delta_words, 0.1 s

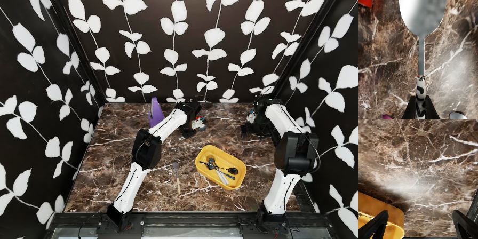R 388 753 495, 0 100 -1, 100 0 -2, 92. L 50 793 535, 8 99 14, 49 8 -87, 13. Camera 877, 1 77 63, 100 -1 0

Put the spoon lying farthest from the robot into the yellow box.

R right 0 L right 31 up 33 near 24 tipaway 4 cw 15 tipright 1 close 13
